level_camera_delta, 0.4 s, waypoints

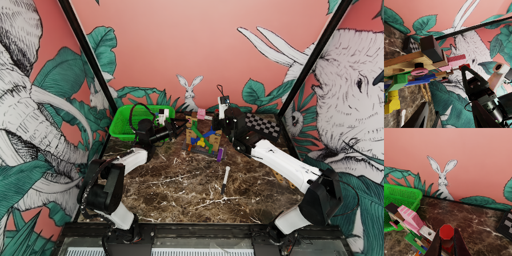R 120 558 555, -24 29 93, 97 2 24, 14. L -28 598 520, 89 -2 45, 10 -97 -24, 55. Camera 879, 1 77 64, 100 -1 0

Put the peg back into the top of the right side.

R501506501500500499486 L500500501500500500501
